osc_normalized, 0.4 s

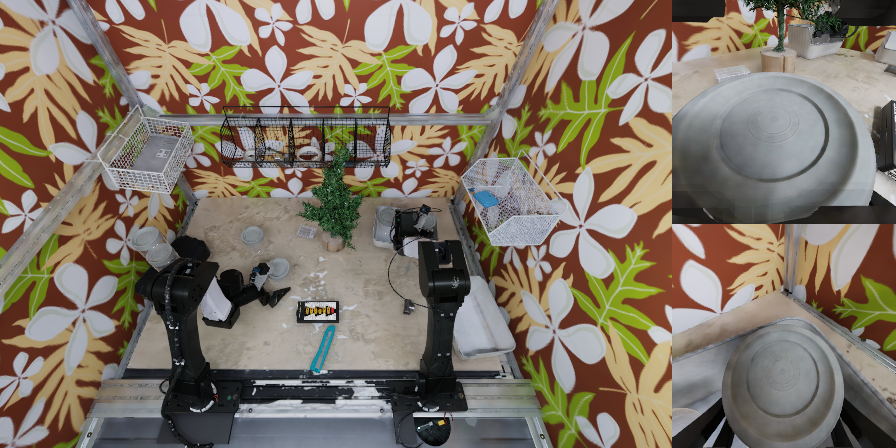R 543 -381 59, 64 -58 -50, -66 -75 2, 77. L 352 142 14, 59 -73 -34, -77 -63 2, 90. Camera -119 -57 906, 63 0 -78, -1 -100 0

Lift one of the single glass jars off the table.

[0.001, 0.003, -0.004, 0.001, 0.000, 0.001, -0.32, 0.000, -0.002, 0.001, 0.000, 0.000, 0.000, -0.99]
